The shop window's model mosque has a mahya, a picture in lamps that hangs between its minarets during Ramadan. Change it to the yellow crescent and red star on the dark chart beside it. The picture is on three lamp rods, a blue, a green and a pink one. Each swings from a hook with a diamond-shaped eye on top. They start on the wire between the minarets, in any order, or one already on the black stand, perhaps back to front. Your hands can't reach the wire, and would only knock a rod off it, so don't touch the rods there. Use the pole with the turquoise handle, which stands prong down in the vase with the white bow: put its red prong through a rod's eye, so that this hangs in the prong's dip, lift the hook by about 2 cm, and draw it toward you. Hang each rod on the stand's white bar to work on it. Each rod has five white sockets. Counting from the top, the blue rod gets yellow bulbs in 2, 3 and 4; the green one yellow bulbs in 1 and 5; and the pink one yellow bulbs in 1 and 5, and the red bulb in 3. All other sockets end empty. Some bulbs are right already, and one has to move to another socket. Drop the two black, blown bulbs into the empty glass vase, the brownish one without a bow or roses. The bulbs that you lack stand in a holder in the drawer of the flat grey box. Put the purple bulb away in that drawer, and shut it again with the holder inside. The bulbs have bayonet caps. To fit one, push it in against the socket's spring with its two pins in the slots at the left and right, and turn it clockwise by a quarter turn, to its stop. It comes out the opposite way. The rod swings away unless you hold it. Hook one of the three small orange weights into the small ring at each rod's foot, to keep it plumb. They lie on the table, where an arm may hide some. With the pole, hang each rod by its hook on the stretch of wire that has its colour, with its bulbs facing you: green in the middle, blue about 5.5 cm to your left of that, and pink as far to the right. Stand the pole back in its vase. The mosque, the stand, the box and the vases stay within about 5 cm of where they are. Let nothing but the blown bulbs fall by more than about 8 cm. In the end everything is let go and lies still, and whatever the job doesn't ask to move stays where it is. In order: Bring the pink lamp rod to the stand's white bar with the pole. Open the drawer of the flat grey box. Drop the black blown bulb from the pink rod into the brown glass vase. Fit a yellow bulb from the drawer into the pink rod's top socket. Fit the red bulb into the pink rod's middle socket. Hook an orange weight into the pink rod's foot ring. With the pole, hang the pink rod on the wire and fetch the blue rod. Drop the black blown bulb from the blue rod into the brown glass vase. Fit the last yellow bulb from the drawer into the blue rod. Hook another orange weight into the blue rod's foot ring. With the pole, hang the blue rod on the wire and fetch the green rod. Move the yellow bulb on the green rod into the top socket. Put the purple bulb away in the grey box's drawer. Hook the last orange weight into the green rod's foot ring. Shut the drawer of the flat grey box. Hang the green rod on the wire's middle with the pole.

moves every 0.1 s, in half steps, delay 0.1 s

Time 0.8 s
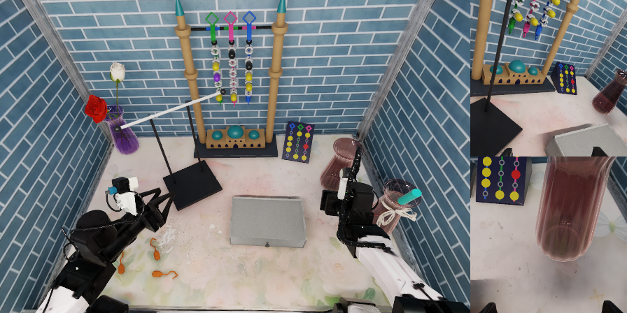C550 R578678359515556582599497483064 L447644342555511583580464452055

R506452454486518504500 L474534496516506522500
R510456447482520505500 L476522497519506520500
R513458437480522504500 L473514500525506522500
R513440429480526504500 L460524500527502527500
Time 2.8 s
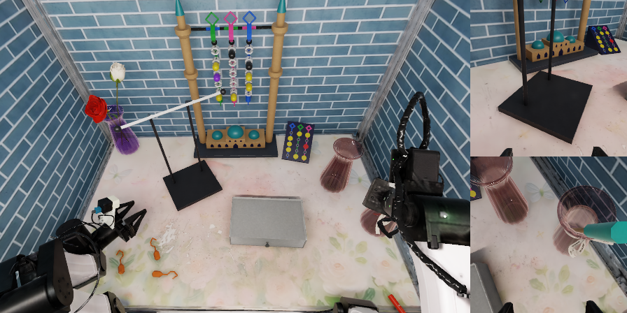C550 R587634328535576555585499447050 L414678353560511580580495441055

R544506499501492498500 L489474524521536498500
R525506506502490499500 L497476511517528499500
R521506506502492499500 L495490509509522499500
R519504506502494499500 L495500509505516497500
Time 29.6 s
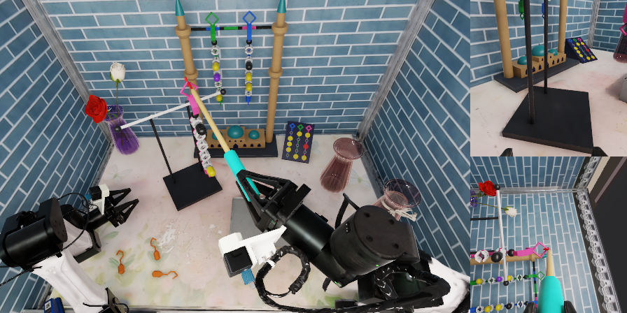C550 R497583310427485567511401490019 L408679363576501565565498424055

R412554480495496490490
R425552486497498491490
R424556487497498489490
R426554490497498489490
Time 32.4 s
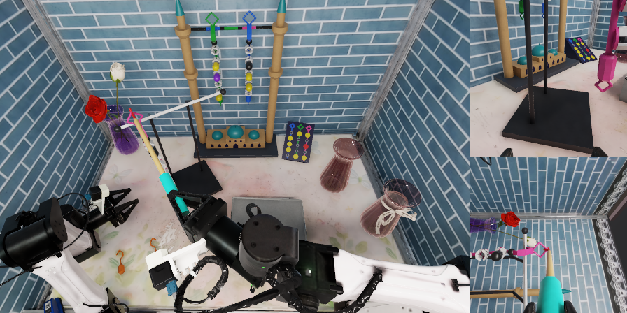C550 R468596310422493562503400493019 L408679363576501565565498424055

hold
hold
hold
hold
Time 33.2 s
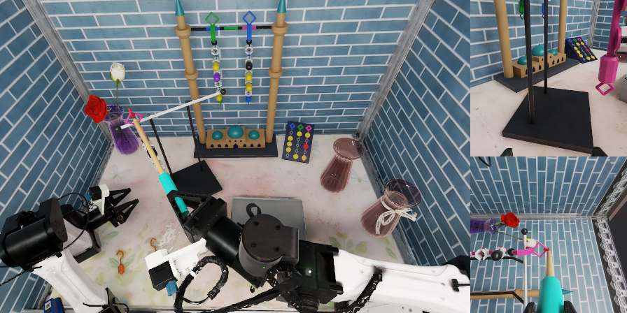C550 R468595310422493562504400494019 L408679363576501565565498424055

hold
R503494505500504500490
R504490507
R505488512502504501490
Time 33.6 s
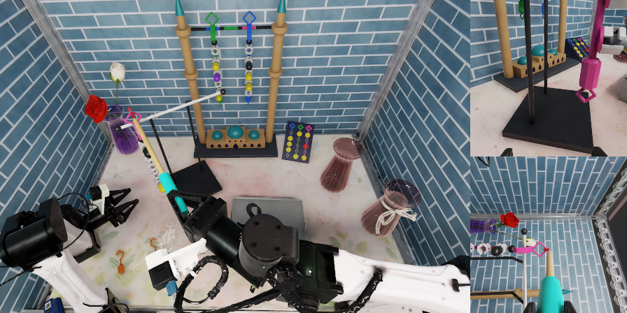C550 R468595310422492562505400493019 L408679363576501565565498424055

R504494514500506500490
R501502517501506498490
R499500516501506498490
R492502520501506496490
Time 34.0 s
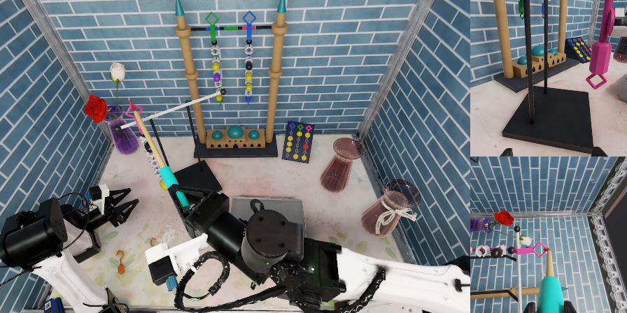C550 R469592311423490563507400493019 L408679363576501565565498424055

R488506519501506496490
R483510520500506494490
R482514519500506494490
R481512521500506494490
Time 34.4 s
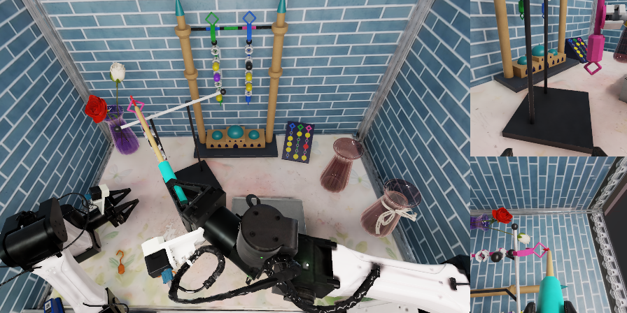C550 R468591313424490564507400493019 L408679363576501565565498424055

R483512522500506494490
R483512522500506494490
R483510520500506494490
R483512520500504494490
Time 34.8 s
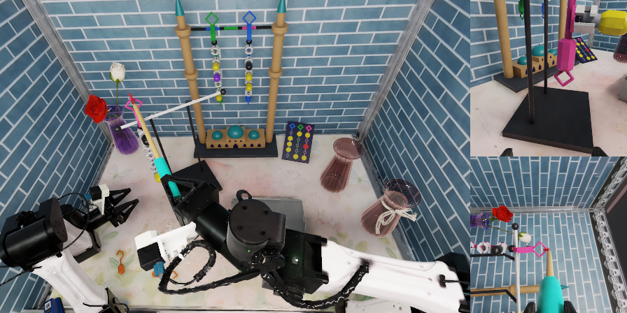C550 R465591316425491566506400493019 L408679363576501565565498424055

R483512522500506494490
R488514517500504494490
R490512512500502494490
R496514507
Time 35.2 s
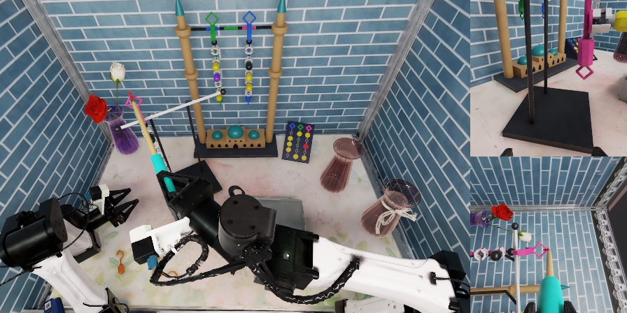C550 R463592318426492567505400493019 L408679363576501565565498424055

R496514505
R499518504500502494490
R499522504500502494490
R499526502500502492490
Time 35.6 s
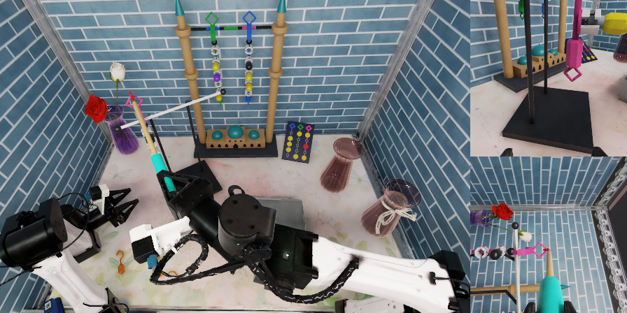C550 R463592318426492567505400493019 L408679363576501565565498424055

R500532500499502491490
R500538500499500489490
R502542501499500489490
R502544499499500489490
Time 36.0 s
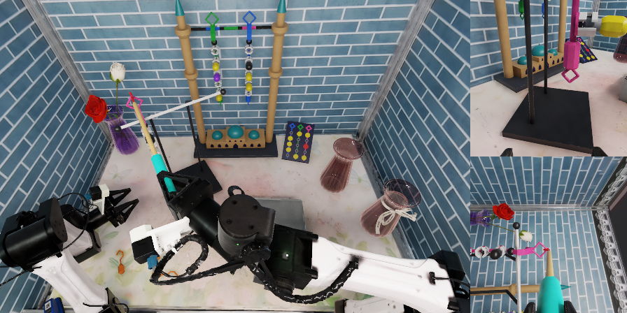C550 R463593318426493567504400493019 L408679363576501565565498424055

R506538495499500489490
R508532494499500491490
R511528493500500492490
R511528493500500492490
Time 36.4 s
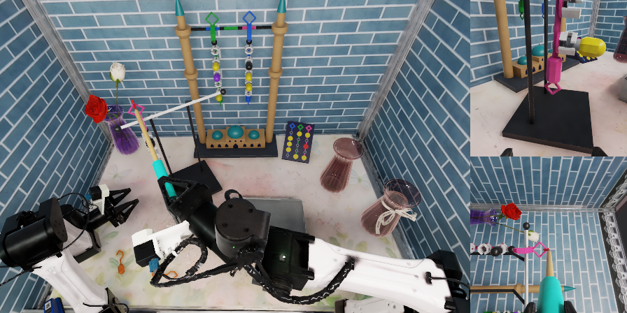C550 R463597318426495567501400494019 L408679363576501565565498424055

R511528493500500492490
R508526494500500494490
R508524494500500494490
R506524494500500494490
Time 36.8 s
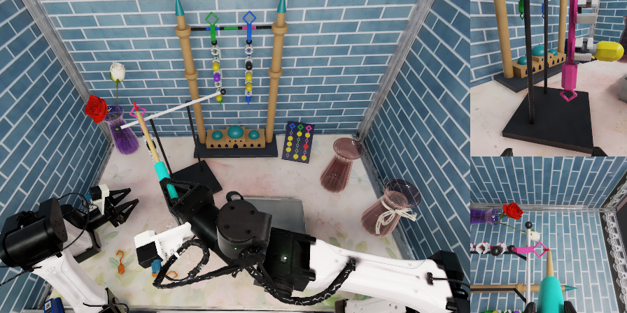C550 R463598318426496567500400494019 L408679363576501565565498424055

R506522494500500494490
R506522494500500494490
R506522494500500492490
R506520495499500491490
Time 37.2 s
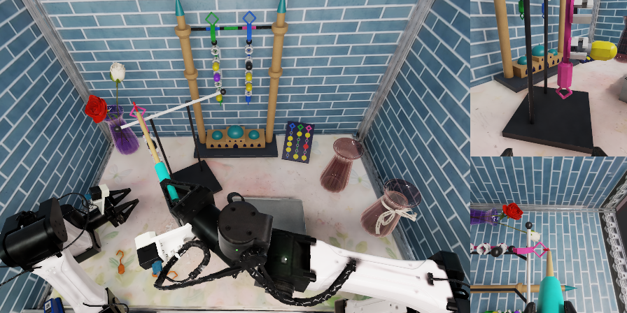C550 R464598318426495567501400494019 L408679363576501565565498424055

R502520499498500493490
R499518502498500493490
R499518502498500493490
R498516501498500493490
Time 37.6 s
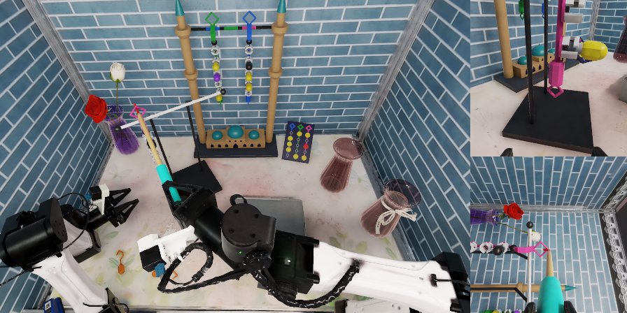C550 R464598317425496566500400493019 L408679363576501565565498424055

R498514501
R498510501
R499508502
R499504502
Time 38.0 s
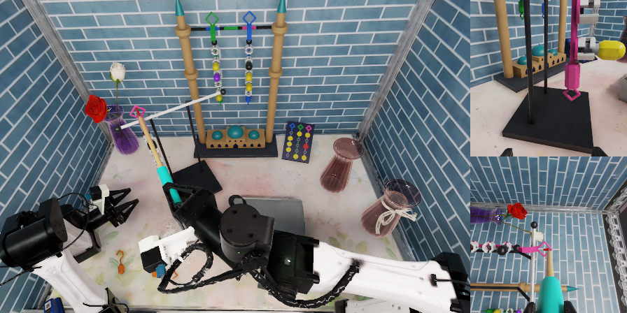C550 R464600317425498566498400494019 L408679363576501565565498424055

hold
hold
hold
hold
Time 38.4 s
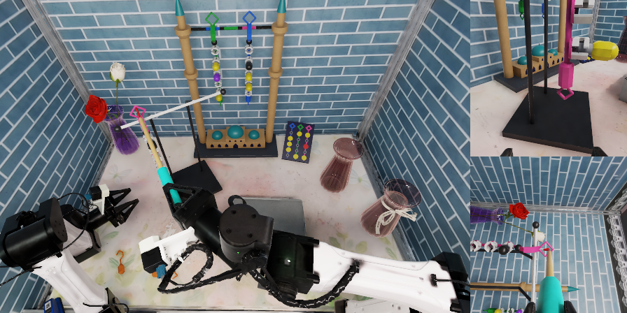C550 R464600317425498566497400494019 L408679363576501565565498424055

R499500498
R499502496
R502504494
R503504490
R508504488499498502490
R513500485
R517496484501496504490
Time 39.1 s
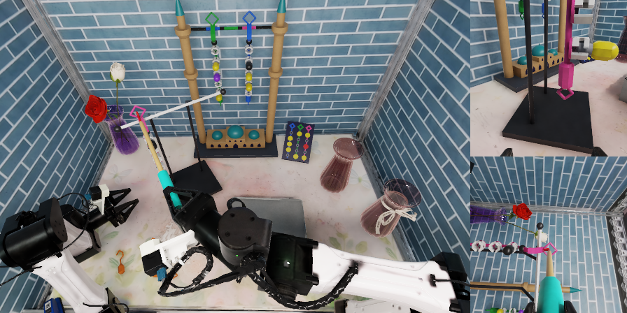C550 R464602316425500566495400494019 L408679363576501565565498424055

R516494482
R513496483
R512496483501496502490
R508496486
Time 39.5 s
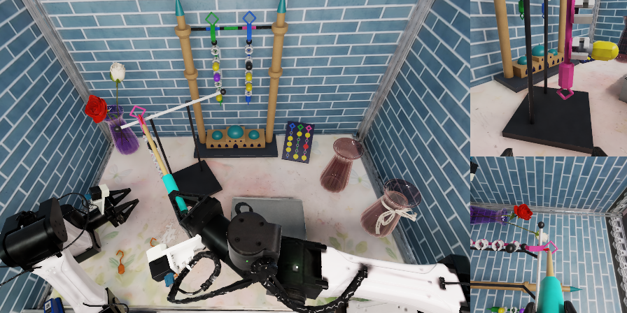C550 R467603314424500565496400494019 L408679363576501565565498424055

R508494488
R505496491
R502498494
R501498496
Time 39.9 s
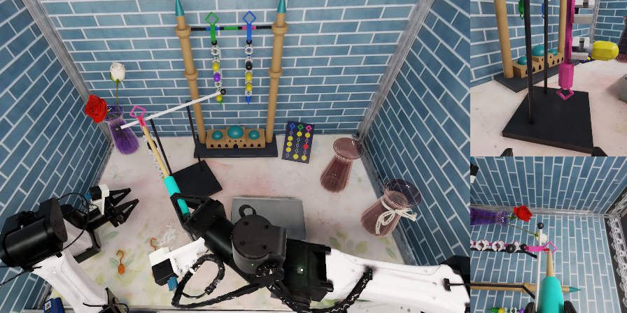C550 R468603313424499565496400494019 L408679363576501565565498424055

R501498496
R501498496
R501496498
R502494499
R502492499
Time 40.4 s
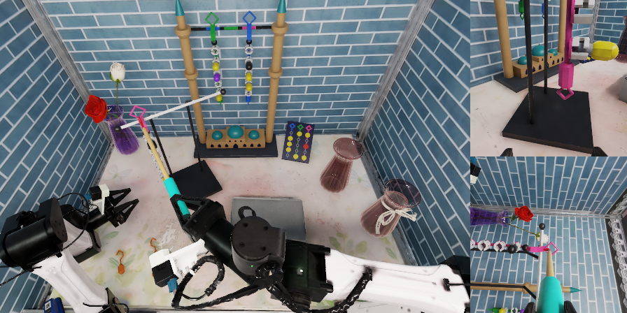C550 R468603313424500564496400494019 L408679363576501565565498424055

R502494501
R500494500
hold
hold
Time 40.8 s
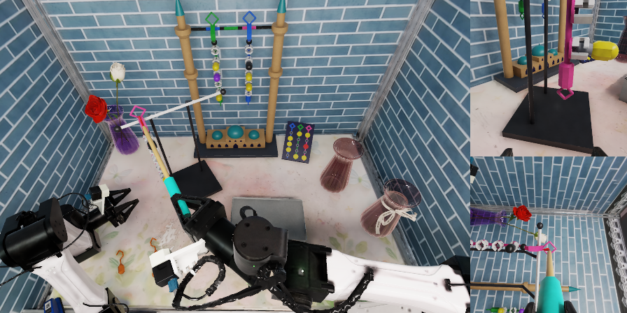C550 R468603313424499564497400494019 L408679363576501565565498424055

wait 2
R512504487498502499490 L519492508497508497500
R525506474499506498490 L538482518493516496500
R535512460499504496490 L545472524497520497500
R540514458497502495490 L549464525502520501500
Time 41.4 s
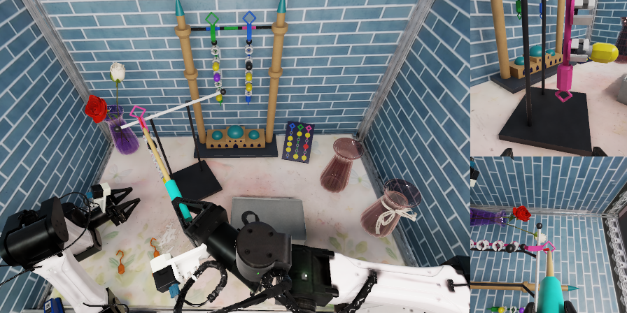C550 R470602310424498564498400494019 L410678364578501562562496422055

R554522479497500491490 L529470515504512501500
R564526496495500488490 L515478507502506501500
R574526518495504488490 L505484504
R576522532495504490490 L503486503
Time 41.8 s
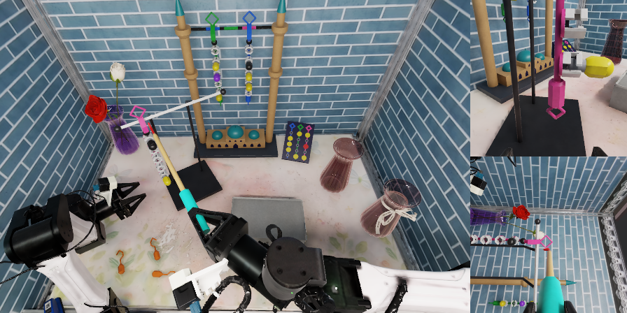C550 R479601305423497564498400494019 L415676367582501558557497418055

R567526535495504490490 L503484503
R561528533493500489490 L503484503
R558528530490496491490 L504486501
R551528526490494491490 L504492501
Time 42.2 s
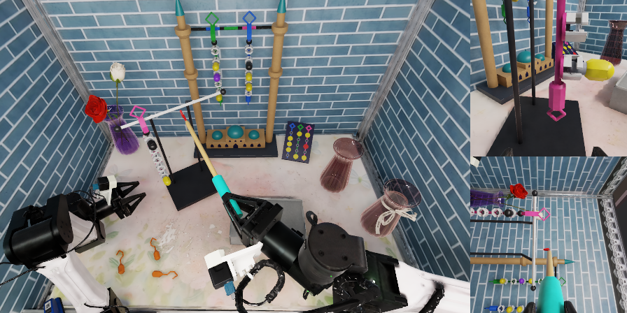C550 R493600312427496569499400494019 L415675367582501557557497418055

R550524528489494495490
R548524527489496495490
R550524534487498496490
R529528521487496496490
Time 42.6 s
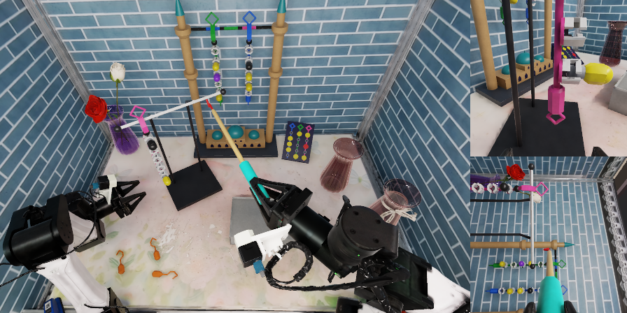C550 R506598319431496572501400495019 L415674367582501557557497418055

R530526524484500499490
R536524528482504503490
R552520543480512504490
R542516534482510505490
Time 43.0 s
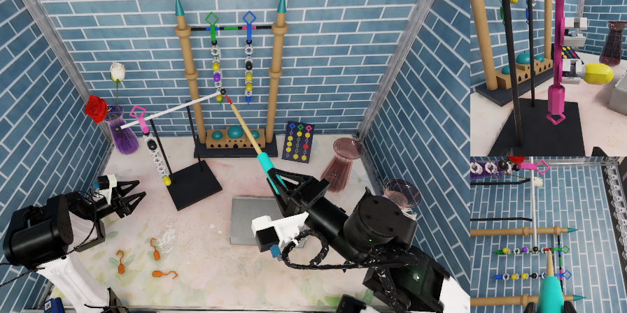C550 R515599324436497577504400499019 L415674367582501557557497418055

R541514529478510512490
R548508529473514519490
R542502525478512518490
R547496523476514524490
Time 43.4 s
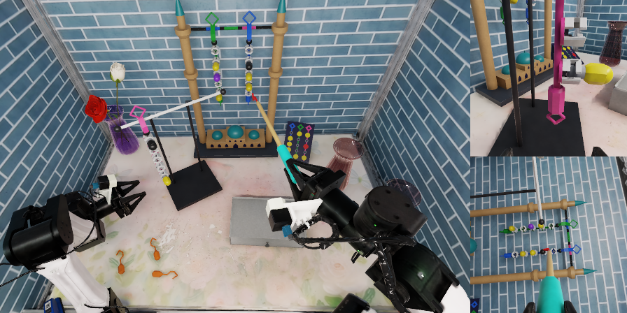C550 R525600331446500584509401506019 L415674367582501557557497418055

R546496520473516527490
R556496521471520535490
R563496521470524537490
R566500518471524539490
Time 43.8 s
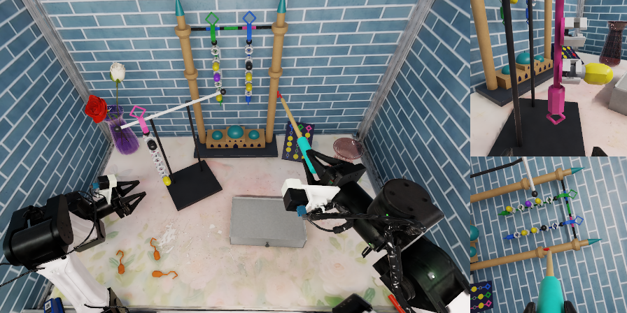C550 R535598335457501590524404512019 L415674367582501557557497418055

R564502517471524541490
R561504512472524544490
R560504510472522544490
R560506510474522544490
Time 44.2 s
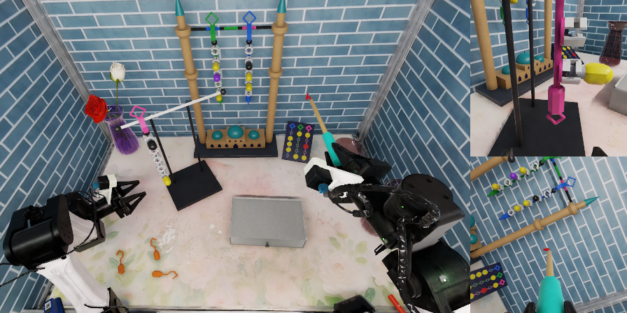C550 R547597337473503596544412515019 L415674367582501557557497418055

R560508508476524545490
R556510507477524547490
R555512504477524547490
R558510501481524549490
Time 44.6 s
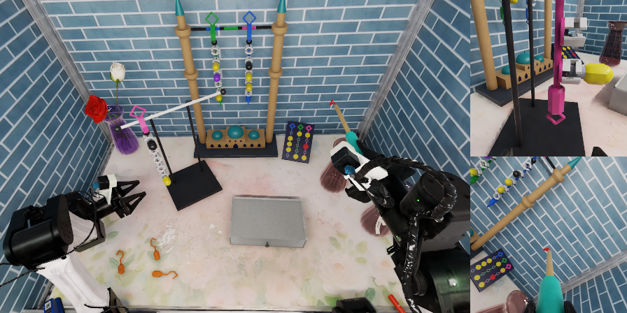C550 R559596337488506599563424512019 L415674367582501557557497418055

R557510497483526549490
R556512494485524550490
R553510491487524550490
R553508489489526551490
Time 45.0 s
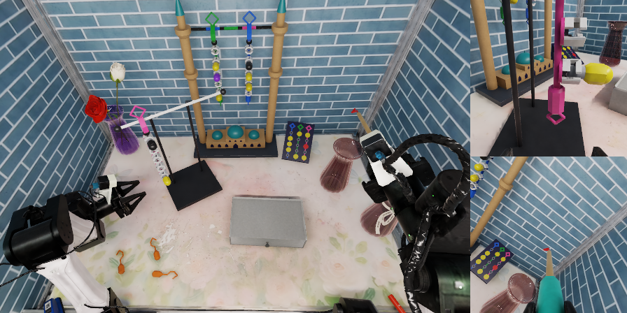C550 R570596336504509600579439503019 L415674367582501557557497418055

R549510490489524551490
R548512487491526551490
R550514486493526552490
R547516483495526551490
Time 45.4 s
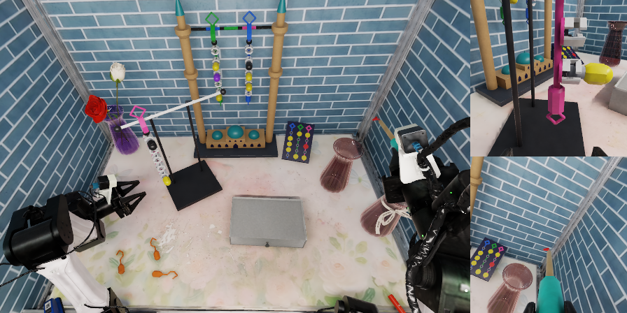C550 R579595332518512598590457488019 L415674367582501557557497418055

R548514481497528551490
R544516478497528551490
R546520474497530551490
R545530470495532551490
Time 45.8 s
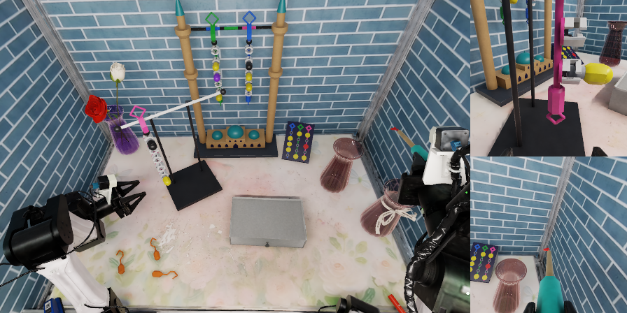C550 R588594327533515593593477471019 L415674367582501557557497418055

R541536469494532548490
R527534479493520538490
R521534479485520535490
R517536478481520536490
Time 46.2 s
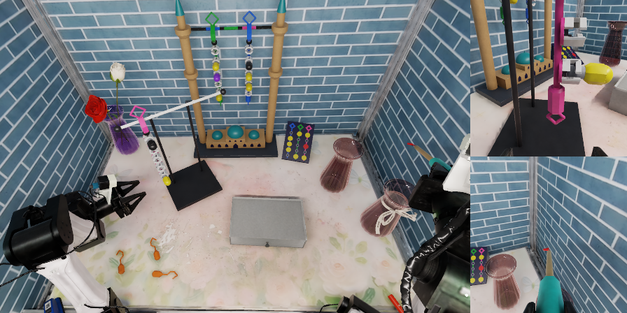C550 R594597322545522587589493455019 L415674367582501557557497418055

R512532483481516530490
R512540481470516531490
R508544481463516531490
R507540485467514526490
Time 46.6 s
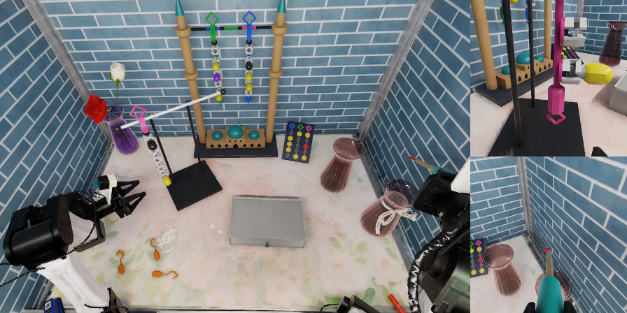C550 R595597319548533581586499449019 L415674367582501557557497418055

R506540494470510522490
R507534496476508518490
R510516503481506515490
R508512509483504514490
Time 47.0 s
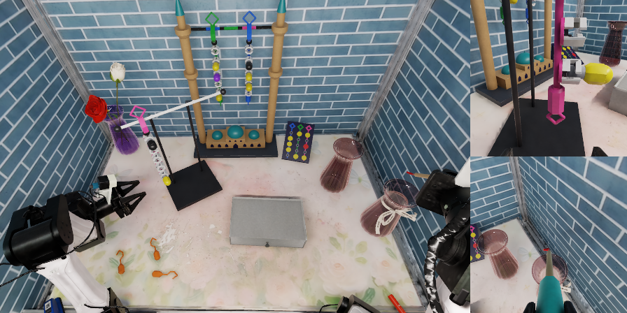C550 R596599318549544575584499446019 L415674367582501557557497418055

R506514508486502512490
R505518506486502510490
R504518501489502509490
R502514501491502508490
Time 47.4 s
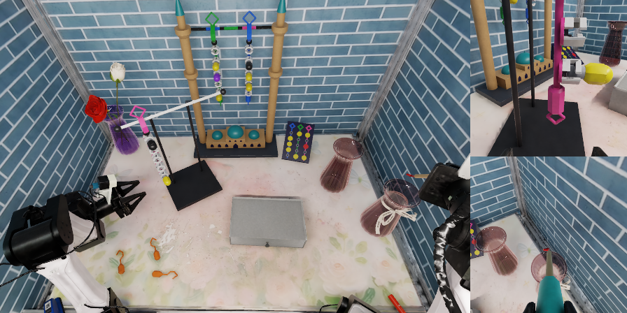C550 R597599319548548573584499446019 L415674367582501557557497418055

R500514500491502508490
R502514501493502508490
R501514502493502508490
R501514502493502508490
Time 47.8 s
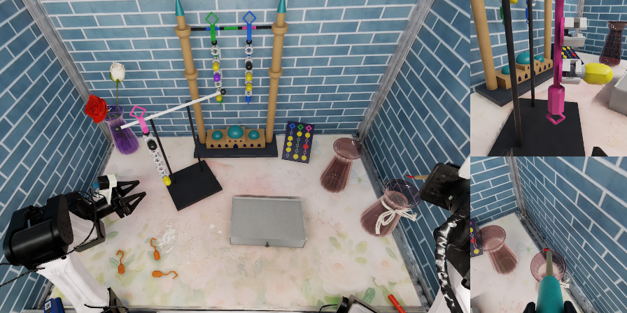C550 R597599319548549573584499445019 L415674367582501557557497418055

R501512502494500506490
R500510500
R498504499
hold
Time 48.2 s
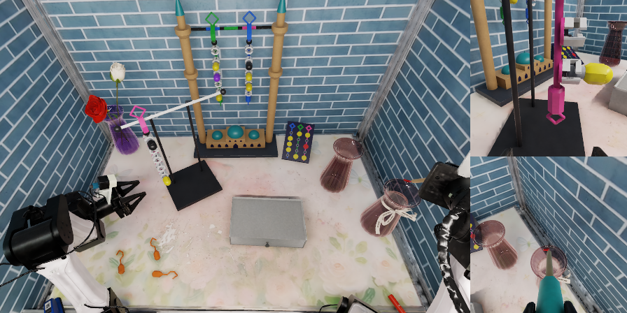C550 R597600319547553571584500445019 L415674367582501557557497418055

hold
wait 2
R506518508494500505490
R512538516487500509490
R519554527482500511490
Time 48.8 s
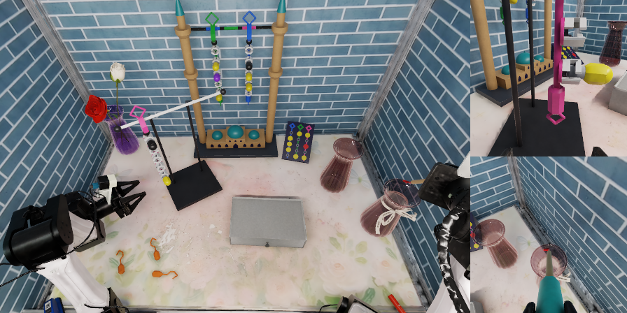C550 R597601319547553571583500445019 L415674367582501557557497418055

R525568535477500514490
R528572540477500514490
R528568540479500513490
R528564540482500511490
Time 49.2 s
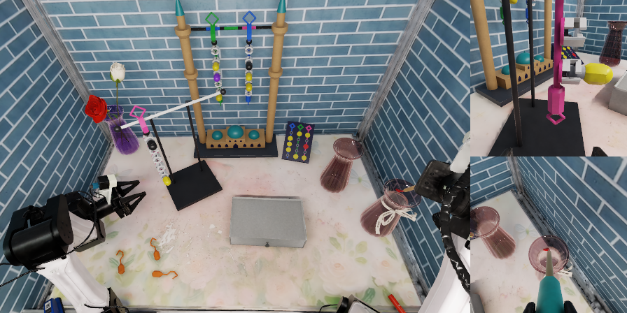C550 R601610325543564564584500445019 L415674367582501557557497418055

R528554540486500510490
R529548542489500507490
R528550544489500507490
R524554539492500506490
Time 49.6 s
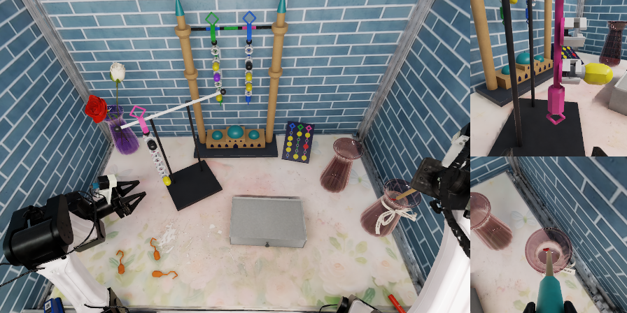C550 R604618330539572558584500445019 L415674367582501557557497418055

R521554534494500505490
R518552524
R514550521499500502490
R512548516501500502490
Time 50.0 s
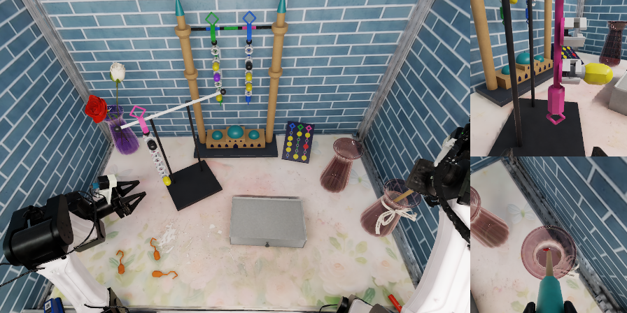C550 R607627334536576554583500445019 L415674367582501557557497418055

R508546515503500503490
R509542513
R509540511506502502490
R506544506501502502490
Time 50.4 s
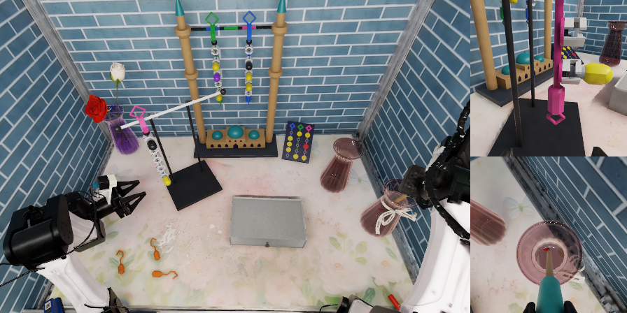C550 R608636336534578553583501445019 L415674367582501557557497418055

R503550503498502506490
R500536500
R500520500
R500504500504500499531
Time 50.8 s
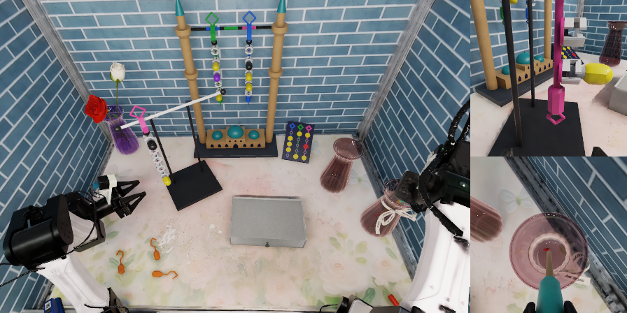C550 R609643336533580551583502444019 L415674367582501557557497418055

R499502498502500501531
R497504495502500501526
R497506495
R497508495
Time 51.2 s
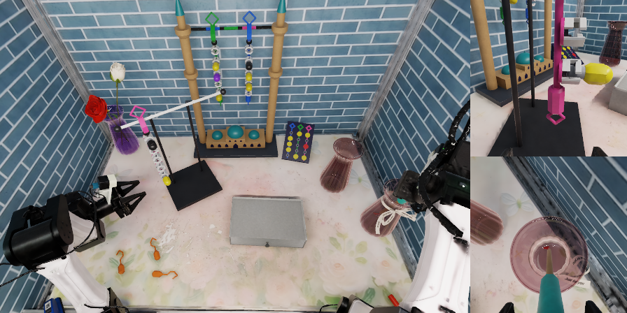C550 R609642337534579552583502444049 L415674367582501557557497418055

R497506497
R484492476494500505500
R470480453489500507500
R469476451489500507500
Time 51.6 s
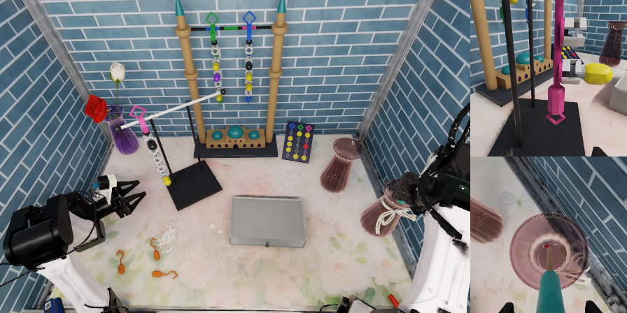C550 R608643335533579551583502444049 L415674367582501557557497418055

R471456445493508504500
R476448442493514504500
R462436453498516499500
R448432465501516496500
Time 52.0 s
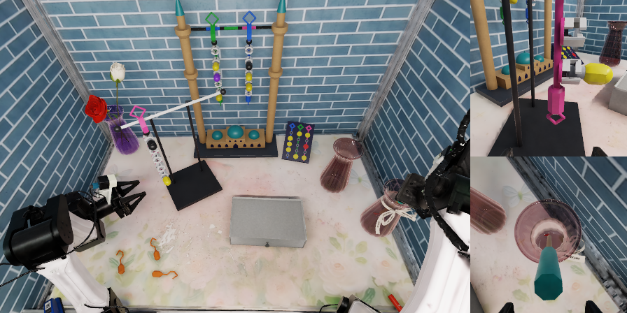C550 R605635329533580550581504441049 L415674367582501557557497418055

R426462475501508496490
R420488480499506498490
R437508479496506499494
R447532475492506500500
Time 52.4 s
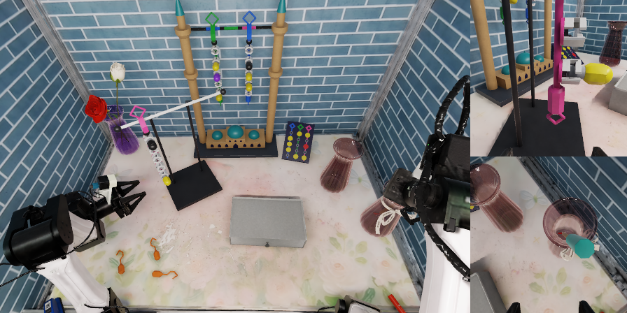C550 R591627328533576555582505444040 L415674367582501557557497418055

R452548473490508499500
R446558471490504499500
R467538477494506498500
R470534481497506497500
